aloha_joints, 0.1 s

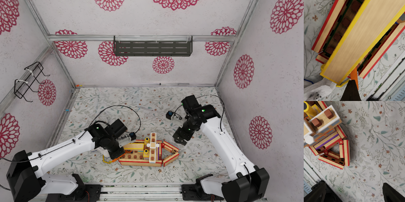R joints 19 75 75 -77 -10 -35, 224 -199 203, 17 23 -96, 82 -57 1, 91. L joints -46 78 58 -60 4 13, 169 110 114, 9 -17 -98, -87 -50 1, 0. Camera -130 -65 890, 63 1 -77, 0 -100 -1
[-0.808, 1.359, 1.008, -1.043, 0.065, 0.221, 0.00, 0.324, 1.302, 1.308, -1.352, -0.168, -0.618, 0.99]

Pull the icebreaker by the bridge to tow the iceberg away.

[-0.827, 1.333, 1.060, -1.111, 0.059, 0.201, 0.00, 0.441, 1.409, 1.414, -1.413, -0.132, -0.622, 1.00]
